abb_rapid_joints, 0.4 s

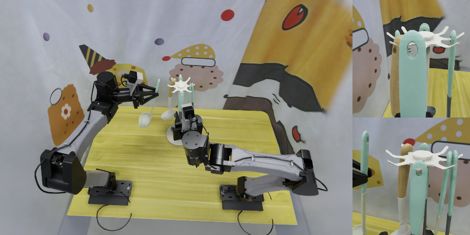R joints 79 70 62 -1 64 9, 205 -13 372, 96 26 -9, 26 -97 1, 33. L joints -11 74 61 9 68 6, 306 97 368, 20 -98 -5, -98 -20 -3, 19. Camera -165 0 926, 54 1 -84, 4 -100 1
T_ROB_R: MoveAbsJ [79.4,70.2,61.7,-1.2,64.4,8.9], vmax, fine, tool0;
T_ROB_R: g_MoveTo 33.2;
T_ROB_L: MoveAbsJ [-10.6,74.1,60.5,8.8,68.0,6.5], vmax, fine, tool0;
T_ROB_L: g_MoveTo 19.0;

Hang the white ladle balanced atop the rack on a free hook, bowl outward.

T_ROB_R: MoveAbsJ [79.2,69.6,61.3,-0.7,63.7,8.0], vmax, fine, tool0;
T_ROB_R: g_MoveTo 33.7;
T_ROB_L: MoveAbsJ [-13.1,75.1,60.1,9.9,67.3,5.8], vmax, fine, tool0;
T_ROB_L: g_MoveTo 6.9;
